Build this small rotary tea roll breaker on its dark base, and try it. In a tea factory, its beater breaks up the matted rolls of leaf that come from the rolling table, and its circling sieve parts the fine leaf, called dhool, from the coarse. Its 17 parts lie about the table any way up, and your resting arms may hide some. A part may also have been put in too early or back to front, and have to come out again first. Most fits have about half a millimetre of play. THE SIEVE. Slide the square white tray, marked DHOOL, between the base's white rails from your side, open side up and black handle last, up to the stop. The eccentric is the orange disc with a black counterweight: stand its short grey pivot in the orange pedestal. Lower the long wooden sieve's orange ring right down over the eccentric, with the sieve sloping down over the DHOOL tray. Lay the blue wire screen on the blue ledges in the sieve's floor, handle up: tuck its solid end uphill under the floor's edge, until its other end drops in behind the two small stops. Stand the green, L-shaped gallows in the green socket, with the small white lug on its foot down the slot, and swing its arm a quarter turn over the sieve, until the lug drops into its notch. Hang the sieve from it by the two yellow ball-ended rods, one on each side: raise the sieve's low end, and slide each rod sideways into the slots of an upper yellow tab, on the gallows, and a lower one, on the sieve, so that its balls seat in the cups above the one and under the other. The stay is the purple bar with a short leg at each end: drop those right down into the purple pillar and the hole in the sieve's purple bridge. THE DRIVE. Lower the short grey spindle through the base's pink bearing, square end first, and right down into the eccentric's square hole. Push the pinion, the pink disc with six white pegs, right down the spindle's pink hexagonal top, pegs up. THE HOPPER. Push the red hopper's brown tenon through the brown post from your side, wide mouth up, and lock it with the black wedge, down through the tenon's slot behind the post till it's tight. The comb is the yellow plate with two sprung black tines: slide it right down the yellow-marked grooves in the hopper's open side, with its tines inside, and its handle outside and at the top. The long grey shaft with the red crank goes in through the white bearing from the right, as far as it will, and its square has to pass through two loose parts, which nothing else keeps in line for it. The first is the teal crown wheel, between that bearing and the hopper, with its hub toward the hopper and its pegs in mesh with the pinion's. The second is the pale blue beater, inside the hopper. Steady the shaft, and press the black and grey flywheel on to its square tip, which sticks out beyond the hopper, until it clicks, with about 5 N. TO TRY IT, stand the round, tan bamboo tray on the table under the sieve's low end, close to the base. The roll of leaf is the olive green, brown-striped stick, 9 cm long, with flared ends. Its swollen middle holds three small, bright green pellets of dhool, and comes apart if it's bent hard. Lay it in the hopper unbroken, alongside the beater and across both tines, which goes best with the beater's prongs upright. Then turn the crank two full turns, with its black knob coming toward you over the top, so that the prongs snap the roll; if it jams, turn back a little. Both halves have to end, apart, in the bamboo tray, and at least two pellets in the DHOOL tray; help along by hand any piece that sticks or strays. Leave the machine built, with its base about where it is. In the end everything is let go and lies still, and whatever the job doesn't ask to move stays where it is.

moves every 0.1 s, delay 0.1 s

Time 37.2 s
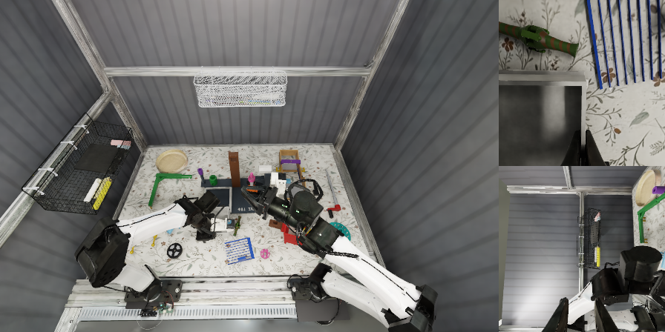C551 R494633329414499551499600501024 L463713324525597500504499400003

L498506495497500501498
L498506495497500501498
L498506495497500501498
L499506496497500501498
hold
hold
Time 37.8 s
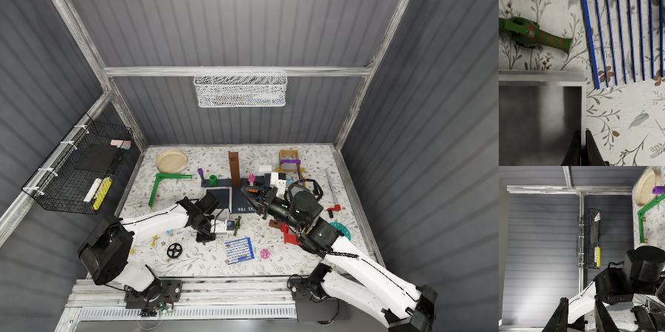C551 R494633329414499551499600501024 L462715323524597497503496400003

hold
L499499504
L499499509
L499499514
L499500517
L498501513
L498502516
L498503519503500501498
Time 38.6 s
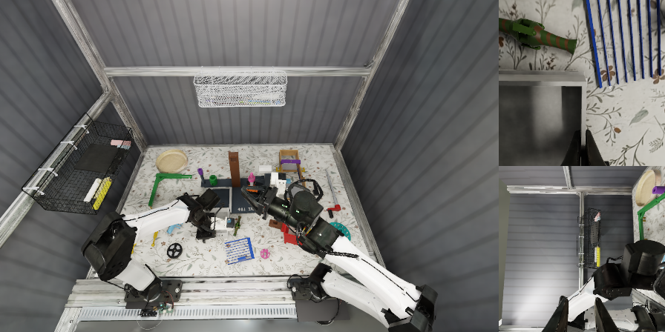C551 R494633329414499551499600501024 L462714324524597493502492400003

L499504521503499501498
L499504523504499501498
L500505525505498501498
L500505528506498501497
L500505529508498501497
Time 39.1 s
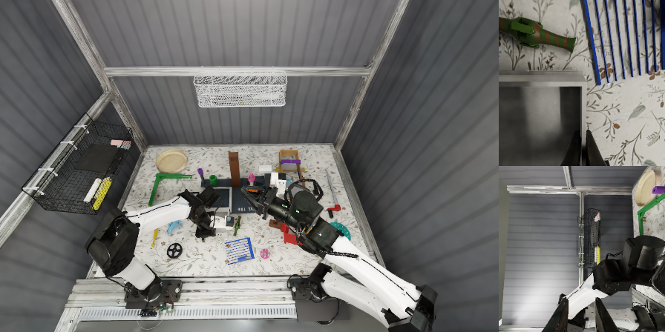C551 R494633329414499551499600501024 L462714325524596488500487401003

L501505528509497501497
L501506528509497501497
L501506528509497501497
L501506528509497501497
L501506527510496501497
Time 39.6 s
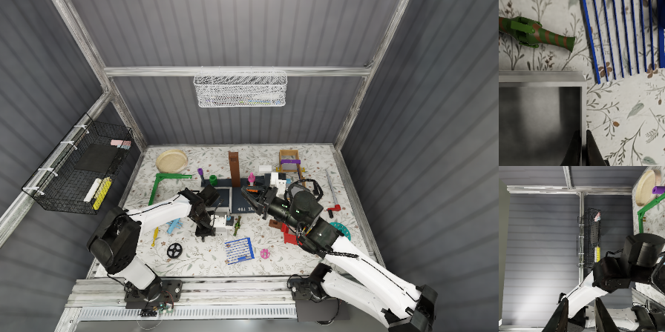C551 R494633329414499551499600501024 L462714325524596486499486401003

L502506527510496501497
L502506527510496501497
L502506527510496501497
L502506527510496501497
L502506527510496501497
L502506527510496501497
L502506527510496501497
L502506527510496501497
L500500500500500500497
hold
hold
L500501503
L500501503
L500501503
L500500503
L500501503
L500501503
L500500502
L500500501
L500500500500500500497
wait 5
L501502498503499500497
L501504496505499501497
L501504496506498501497
L501504495507497502497
L502503493507497502497
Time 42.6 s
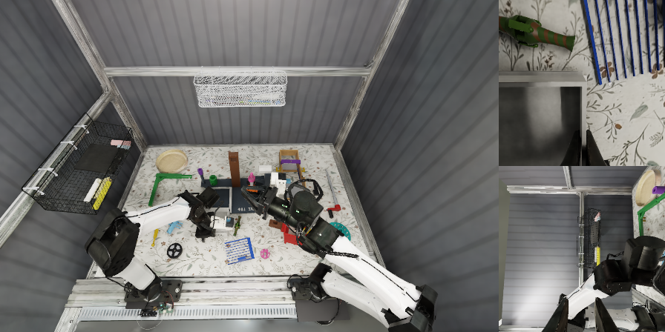C551 R494633329414499551499600501024 L462715325524597490500490401003

L501503493507497502497
L500500494505498502497
L499498495
L498497495
L498497495
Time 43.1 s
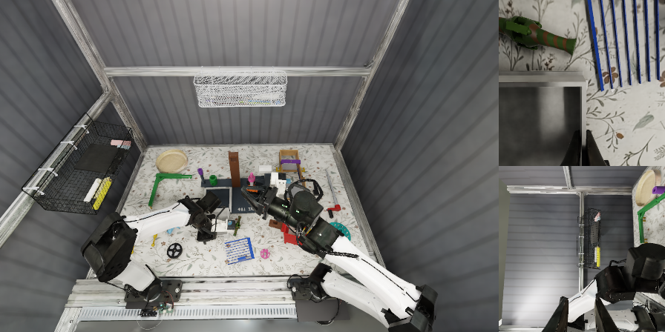C551 R494633329414499551499600501024 L463716324523597497503496400003

L498497495
L498497496
L497497496
L497498497
L497499497
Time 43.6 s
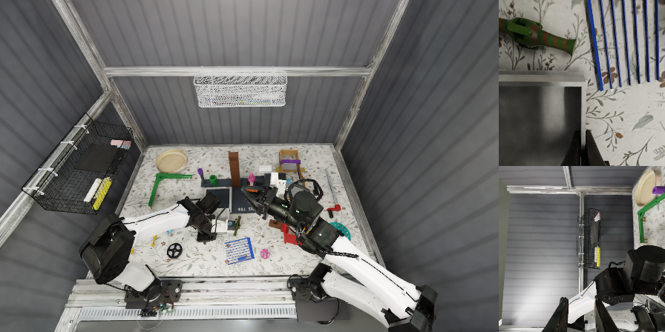C551 R494633329414499551499600501024 L463716323523597499503498400003

L498500497
L498500498
L498500498
L498500498
L498500498
L498500499
L499494499
L499489499
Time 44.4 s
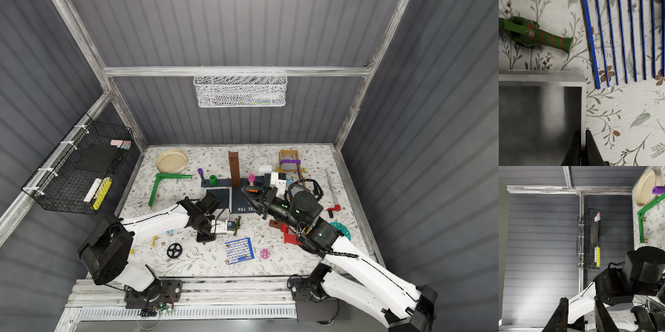C551 R494633329414499551499600501024 L462715323522597498503497400003

L499489500
L501491502
L508490511504500496498
L511490513505500495498
L511490514505500495498
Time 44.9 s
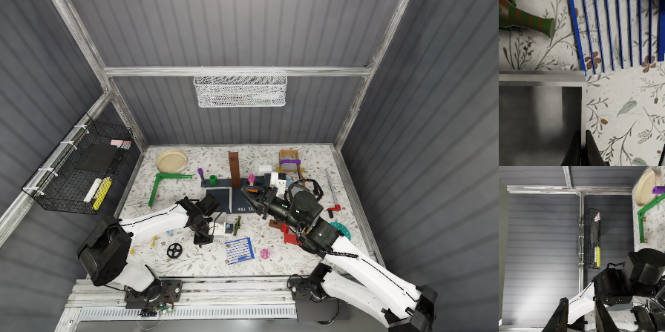C551 R494633329414499551499600501024 L459715319518598493503492400003

L511491514505500495498
L511492514506500495498
L510494513505500496498
L507496511505500496498
L506497509504500497498
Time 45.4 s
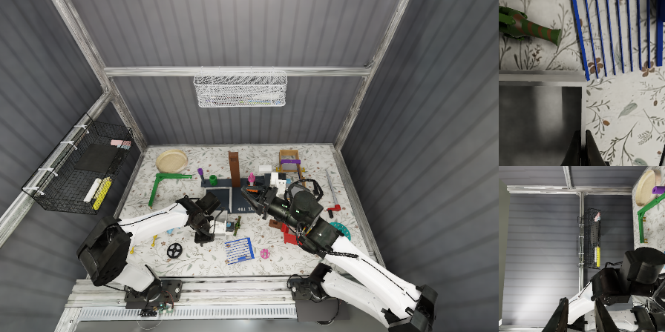C551 R494633329414499551499600501024 L461713321520598494503494400003

L504498505503500498498
L502499502
hold
hold
hold
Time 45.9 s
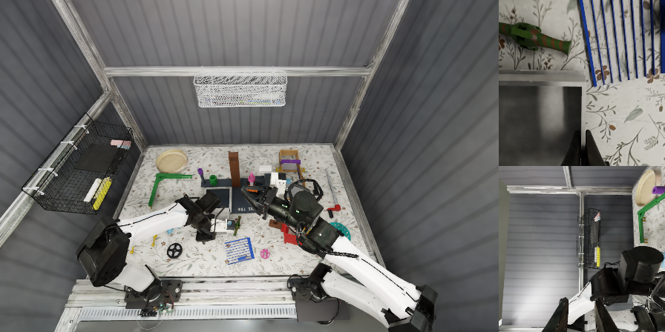C551 R494633329414499551499600501024 L463713323523597497502497400003

L498501499
L498501499
L498501499
L498501499
L498501499
L498501499
L498502499499499501498
L497502500498498502498
L497502500498498502498
L497502500
L497503500
L498505500
L498507500
L499509500
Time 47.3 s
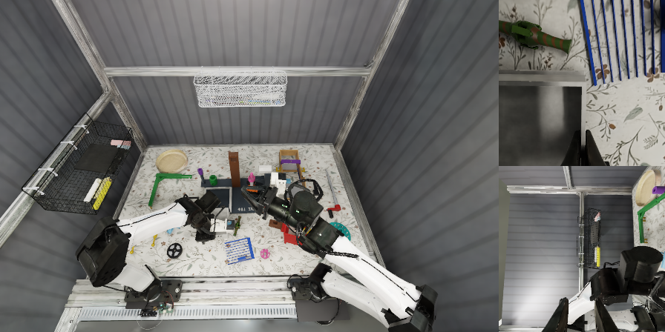C551 R494633329414499551499600501024 L462712323522597497503497400003

L499511500
L499513500
L499512500
L498511499
L498509499
L498509499
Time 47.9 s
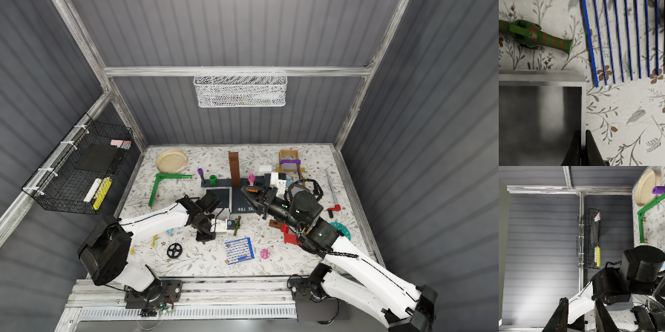C551 R494633329414499551499600501024 L463714323522597497503497400003

L498509499
L498509498
L498507498
L499504499
L498503499
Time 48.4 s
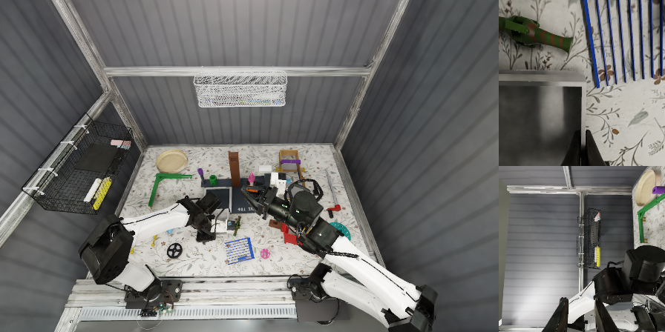C551 R494633329414499551499600501024 L462715323522597497503496400003

L498503499
L498503498
L498502498
L498502498
L498502498
L498502498
L498502498
L498502498
L498502503
L498502508
L498502513
L497501515
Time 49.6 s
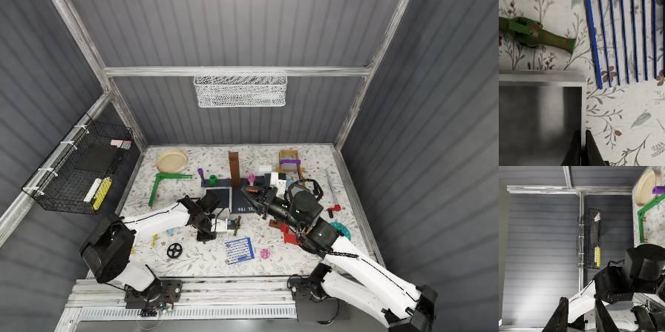C551 R494633329414499551499600501024 L463715324523597496503495400003

L498501513
L498502517
L498502519503499500497
L499502522504498500497
L499502522504498500497
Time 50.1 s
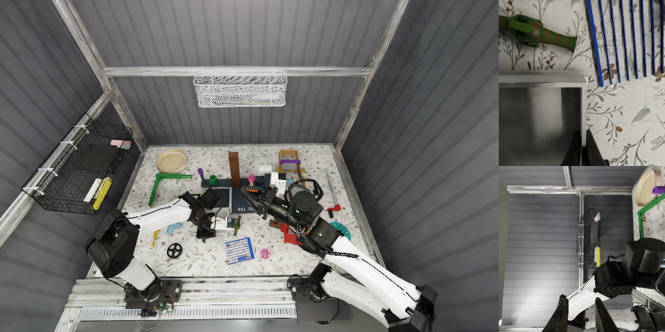C551 R494633329414499551499600501024 L462715325522597492502492400003

L500502522504498500497
L500502524505498500497
L500501520505499500497
L500500513503499500497
L500500509
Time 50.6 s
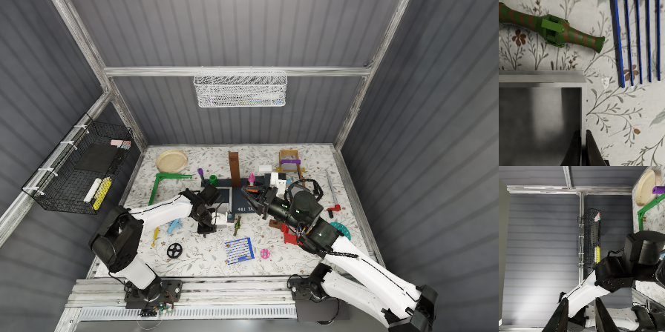C551 R494633329414499551499600501024 L462716330522597496503495400003

L500500508
L500500507
L500500507
L500500507
L500500507
L500500507
L500500507
L500500507
L500500507
L500500507
L500500507
L499500513503500501497
L499500520504501502497
L498500527503501502497
